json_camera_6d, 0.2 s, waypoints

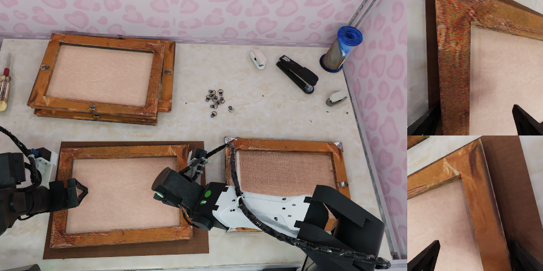R -67 137 852, -30 -5 95, 89 34 30, 89. L -338 147 819, 27 7 96, 94 -21 -25, 91. Camera 863, 9 -43 -90
{"right": {"position": [-0.067, 0.137, 0.852], "rotation": [0.336, -0.940, 0.054, 0.892, 0.336, 0.304], "gripper": 0.089}, "left": {"position": [-0.338, 0.147, 0.819], "rotation": [-0.187, -0.975, 0.124, 0.943, -0.213, -0.254], "gripper": 0.091}}

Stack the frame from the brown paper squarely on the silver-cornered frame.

{"right": {"position": [-0.087, 0.124, 0.820], "rotation": [0.343, -0.936, 0.076, 0.867, 0.346, 0.358], "gripper": 0.088}, "left": {"position": [-0.306, 0.140, 0.793], "rotation": [-0.171, -0.974, 0.151, 0.898, -0.217, -0.382], "gripper": 0.090}}
